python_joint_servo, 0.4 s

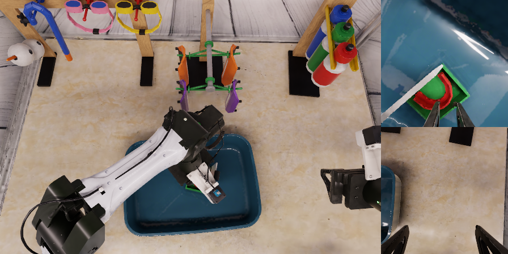R joints -11 61 64 -63 -9 -14, 252 -329 218, 52 6 -85, 10 -100 -1, 87. L joints -44 127 105 -73 17 98, 258 -14 60, -27 -15 -95, -62 79 5, 23. Camera 154 -4 754, 34 1 -94, 2 -100 0
right.servo_j([-0.190, 1.060, 1.114, -1.108, -0.149, -0.250])
right.gripper.move(0.087)
left.servo_j([-0.767, 2.220, 1.830, -1.272, 0.304, 1.707])
left.gripper.move(0.023)

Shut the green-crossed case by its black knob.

right.gripper.move(0.088)
left.servo_j([-0.714, 2.181, 2.047, -1.486, 0.331, 1.640])
left.gripper.move(0.036)
